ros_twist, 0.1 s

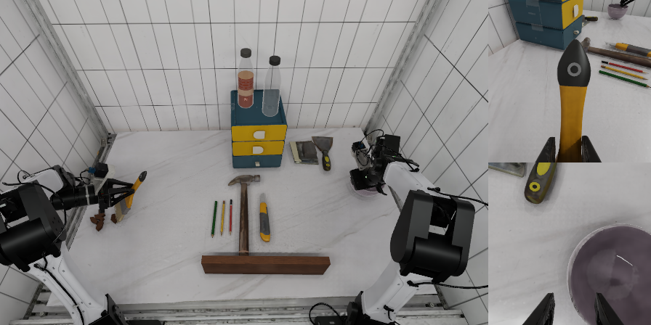R 422 -412 90, 49 -5 -87, 15 -98 14, 36. L 373 335 128, 40 -86 -33, -90 -43 1, 20. Camera -93 -14 805, 64 -1 -77, -2 -100 0

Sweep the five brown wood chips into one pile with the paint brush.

right_twist: {linear: {x: 0.000, y: 0.000, z: 0.000}, angular: {x: 0.00, y: 0.00, z: 0.00}}
right_gripper: {position: 0.036}
left_twist: {linear: {x: -0.005, y: -0.045, z: -0.121}, angular: {x: 0.02, y: 0.07, z: -0.13}}
left_gripper: {position: 0.000}
